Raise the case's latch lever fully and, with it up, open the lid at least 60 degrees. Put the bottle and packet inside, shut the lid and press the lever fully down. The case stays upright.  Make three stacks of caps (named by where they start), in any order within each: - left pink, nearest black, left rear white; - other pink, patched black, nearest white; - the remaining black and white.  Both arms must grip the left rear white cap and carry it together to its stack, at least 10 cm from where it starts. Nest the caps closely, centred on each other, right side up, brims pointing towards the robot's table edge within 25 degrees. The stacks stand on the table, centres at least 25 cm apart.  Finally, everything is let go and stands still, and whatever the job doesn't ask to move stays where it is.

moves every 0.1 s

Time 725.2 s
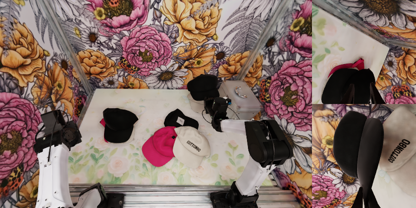C550 R582660399501527596525593474008 L401649331471578556463437568026

R514482494504501499493
R514482493504501499493
R511483493504501499493
R510484493504500499493
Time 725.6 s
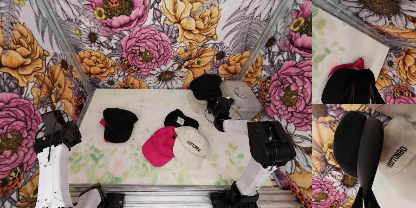C550 R586659399503526597526593474008 L401649331471578556463437568026

R511485494503501499493
R511484494504501499493
R508484494504500500493
R505484494504500500493
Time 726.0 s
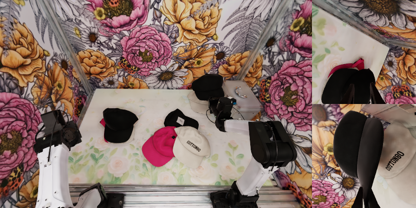C550 R589659399505526596526593474008 L401649331471578556463437568026

R503485494504499500493
R501484495504499500493
R501484495504499500493
R502484495504499500493
